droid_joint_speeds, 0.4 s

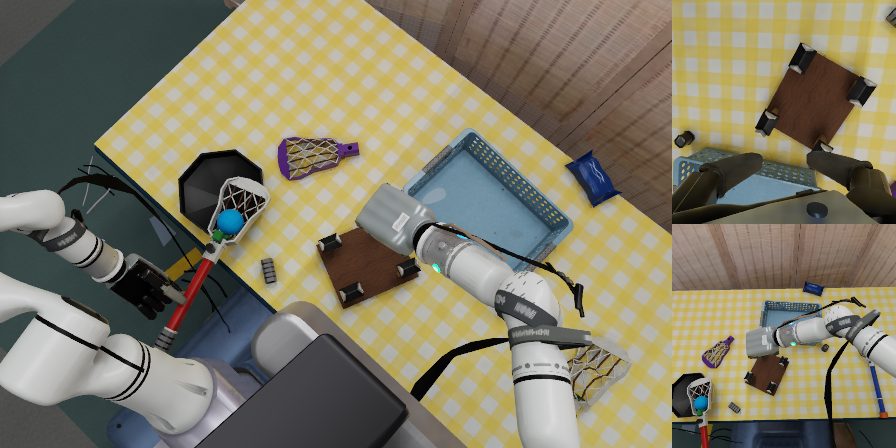R joints 91 -67 22 -61 3 -46 -94, 395 38 262, -10 -16 -98, -7 99 -15, 33, tips -10 73 129, -9 129 136, -15 89 80, -33 88 75, -52 93 72. L joints 15 -48 -40 -113 -132 40 127, 86 242 140, 25 -97 3, -3 -4 -100, 20, tips -7 79 128, -5 124 136, 5 90 80, 22 91 75, 41 97 72. Camera 210 -18 1110, 17 16 -97, 67 -74 0

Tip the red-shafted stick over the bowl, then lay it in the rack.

[0.00, 0.00, 0.00, 0.00, 0.00, 0.00, 0.00, 0.61, 0.000, 0.000, 0.000, 0.000, 0.000, 0.000, 0.000, 0.000, 0.000, 0.000, 0.000, 0.000, 0.000, 0.000, 0.000, 0.34, -0.07, -0.07, 0.07, 0.06, 0.05, 0.14, 1.00, 0.000, 0.000, 0.000, 0.000, 0.000, 0.000, 0.000, 0.000, 0.000, 0.000, 0.000, 0.000, 0.000, 0.000, 0.000]
